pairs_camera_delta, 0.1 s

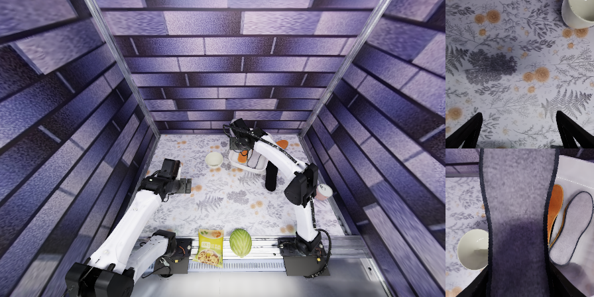R 85 -18 796, -10 9 99, 100 2 10, 63. L -215 188 690, -1 26 97, 100 0 1, 93. Camera 798, 0 -64 -77

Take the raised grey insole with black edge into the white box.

R: position x=+45 y=-2 z=+62 rotation rx=-2.0 ry=+13.1 rz=+12.7 grip=-3 | L: position x=+1 y=-3 z=+5 rotation rx=+0.4 ry=+0.5 rz=+0.5 grip=+1
